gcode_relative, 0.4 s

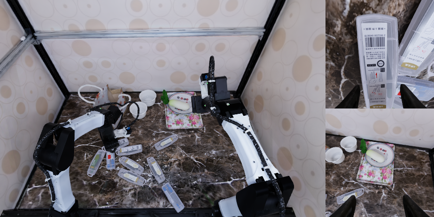R 394 -236 303, 74 12 -66, 17 -99 1, 71. L 330 198 38, -4 7 -100, -88 -48 0, 59. Camera -137 -69 882, 65 0 -76, -1 -100 0

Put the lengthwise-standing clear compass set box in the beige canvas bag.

T1 G91 G1 X0.0 Y0.0 Z0.0 A0.0 B0.0 C0.0 S71.9
T2 G91 G1 X-0.5 Y-1.1 Z-0.3 A0.0 B0.0 C-0.3 S18.7
